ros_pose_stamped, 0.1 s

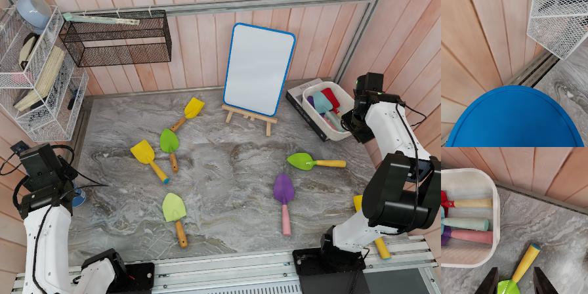R 340 -461 173, 28 -39 -88, -92 -37 -13, 31. L 253 466 219, 55 61 -56, 72 -69 -4, 58. Camera -116 1 846, 55 -2 -84, -8 -100 -2
right_pose: {position: {x: 0.3402, y: -0.4610, z: 0.1734}, orientation: {x: 0.793, y: -0.556, z: 0.235, w: 0.083}}
right_gripper: {position: 0.0311}
left_pose: {position: {x: 0.2525, y: 0.4657, z: 0.2193}, orientation: {x: -0.817, y: -0.340, z: -0.422, w: 0.200}}
left_gripper: {position: 0.0584}

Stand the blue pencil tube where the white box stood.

right_pose: {position: {x: 0.3404, y: -0.4610, z: 0.1735}, orientation: {x: 0.793, y: -0.556, z: 0.235, w: 0.084}}
right_gripper: {position: 0.0319}
left_pose: {position: {x: 0.2598, y: 0.4673, z: 0.2433}, orientation: {x: -0.798, y: -0.342, z: -0.455, w: 0.197}}
left_gripper: {position: 0.0177}
